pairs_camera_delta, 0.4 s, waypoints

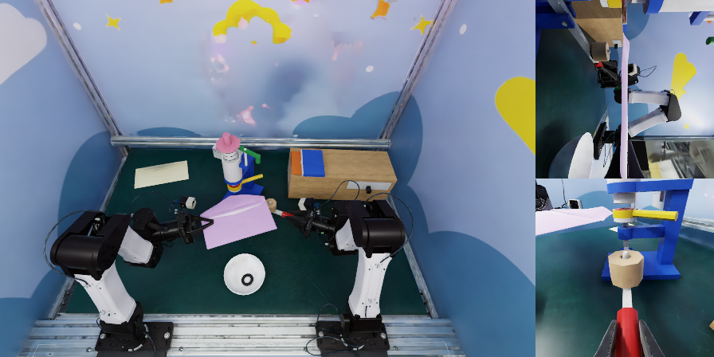R 79 132 937, -91 -23 35, 41 -67 62, 20. L -182 140 830, 97 -16 17, 3 -63 -78, 2. Camera 880, 2 -63 -77

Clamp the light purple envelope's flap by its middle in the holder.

R: position x=-2 y=-16 z=-16 rotation rx=+2.6 ry=-2.5 rz=+0.1 grip=-11 | L: position x=+0 y=+0 z=+0 rotation rx=+0.0 ry=+0.1 rz=+0.1 grip=-2
